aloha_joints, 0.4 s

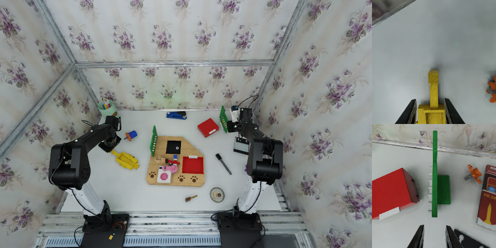R joints -8 108 73 -12 -12 -12, 501 -342 126, 70 10 -71, 15 -99 1, 26. L joints 1 104 71 -44 -22 -56, 373 377 85, 21 39 -90, 86 -50 -2, 35. Camera -127 -60 887, 64 -1 -77, -1 -100 0
[0.024, 1.817, 1.237, -0.763, -0.390, -0.969, 0.40, -0.141, 1.890, 1.280, -0.204, -0.201, -0.209, 0.29]

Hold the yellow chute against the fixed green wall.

[0.055, 1.862, 1.225, -0.684, -0.372, -0.940, 0.39, -0.141, 1.890, 1.280, -0.204, -0.201, -0.209, 0.29]
